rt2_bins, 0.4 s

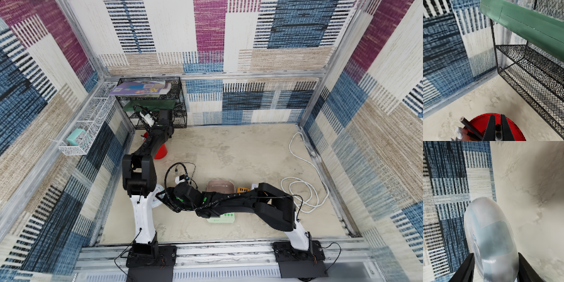R 196 267 138, 29 87 -40, -12 -38 -92, 44. L 567 378 206, 54 74 -41, 81 -59 -1, 5. Camera -120 43 883, 65 0 -76, -3 -100 -2

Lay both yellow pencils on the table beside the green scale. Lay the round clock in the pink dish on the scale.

0 134 80 147 109 134 127 149 117 121 168 151 107 126 255
